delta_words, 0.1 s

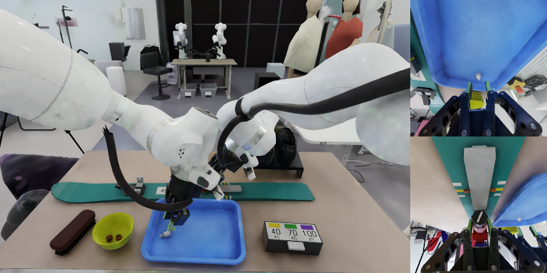R -1 533 651, -60 80 -2, 3 0 -100, 37. L -102 530 466, -31 94 -13, 39 0 -92, 35. Camera 590, 0 47 88, 100 0 0

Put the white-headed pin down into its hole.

R right 0 close 37 L left 5 away 1 tipaway 0 open 1
